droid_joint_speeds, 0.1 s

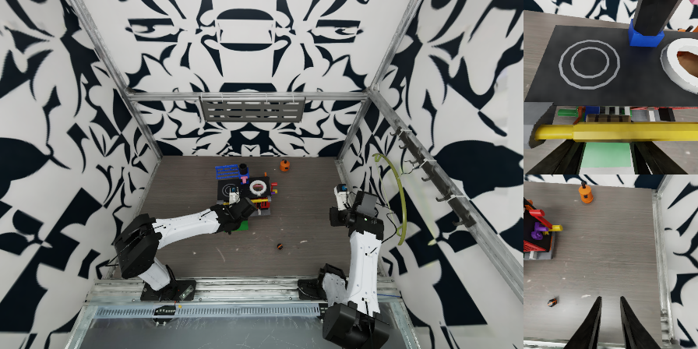R joints -23 52 53 -55 -17 -22, 238 -349 208, 62 4 -79, 7 -100 0, 25. L joints -54 95 62 -29 -38 -49, 304 54 126, 71 5 -70, 8 -100 1, 56. Camera -129 -46 891, 63 -2 -77, -1 -100 1

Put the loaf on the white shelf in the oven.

[0.00, 0.00, 0.00, 0.00, 0.00, 0.00, 0.73, 0.09, 0.07, 0.06, -0.15, 0.32, 0.05, 0.83]
